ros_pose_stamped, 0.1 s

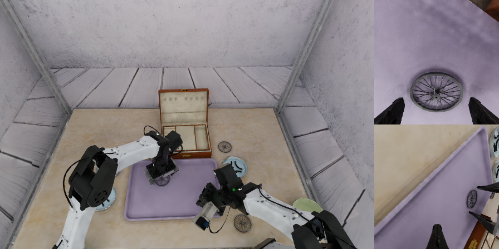R 200 -107 64, 16 62 -77, 45 64 62, 0. L 324 39 24, 0 1 -100, 50 -86 -1, 80. Camera -120 -51 869, 66 -2 -75, -1 -100 1
right_pose: {position: {x: 0.1999, y: -0.1074, z: 0.0638}, orientation: {x: -0.245, y: -0.907, z: -0.343, w: 0.002}}
right_gripper: {position: 0.0000}
left_pose: {position: {x: 0.3242, y: 0.0389, z: 0.0244}, orientation: {x: -0.965, y: -0.261, z: 0.000, w: 0.007}}
left_gripper: {position: 0.0797}

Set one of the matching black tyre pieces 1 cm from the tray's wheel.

right_pose: {position: {x: 0.1999, y: -0.1073, z: 0.0640}, orientation: {x: -0.245, y: -0.907, z: -0.342, w: 0.002}}
left_pose: {position: {x: 0.3183, y: 0.0515, z: 0.0571}, orientation: {x: -0.955, y: -0.297, z: 0.001, w: 0.006}}
left_gripper: {position: 0.0800}
